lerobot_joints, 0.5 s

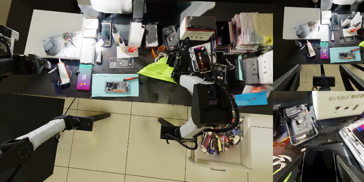R joints 7 115 51 21 11 10, 467 -284 13, 73 -10 -67, -14 -99 0, 85. L joints 13 76 98 -84 6 11, 272 357 324, 49 1 -87, 1 -100 0, 94. Camera 134 -83 759, 13 6 -99, 9 -99 -4
{"right_j1.pos": 7.2, "right_j2.pos": 115.0, "right_j3.pos": 51.0, "right_j4.pos": 20.6, "right_j5.pos": 11.2, "right_j6.pos": 10.4, "right_grip.pos": 91, "left_j1.pos": 12.9, "left_j2.pos": 75.9, "left_j3.pos": 98.1, "left_j4.pos": -83.6, "left_j5.pos": 5.8, "left_j6.pos": 10.9, "left_grip.pos": 100}

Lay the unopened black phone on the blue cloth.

{"right_j1.pos": 7.3, "right_j2.pos": 115.1, "right_j3.pos": 51.3, "right_j4.pos": 19.6, "right_j5.pos": 11.4, "right_j6.pos": 10.6, "right_grip.pos": 48, "left_j1.pos": 12.9, "left_j2.pos": 75.9, "left_j3.pos": 98.1, "left_j4.pos": -83.6, "left_j5.pos": 5.8, "left_j6.pos": 10.9, "left_grip.pos": 100}
